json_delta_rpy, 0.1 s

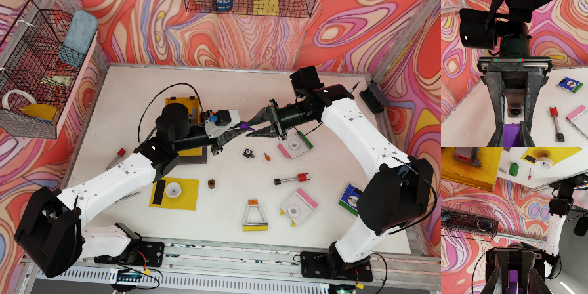R 300 -27 249, -18 91 -38, -93 -29 -23, 26. L 287 -7 279, 34 -93 -11, -92 -31 -24, 15. Camera -87 24 853, 48 3 -88, 6 -100 0

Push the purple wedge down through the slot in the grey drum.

{"left": {"grip": 0.00}}
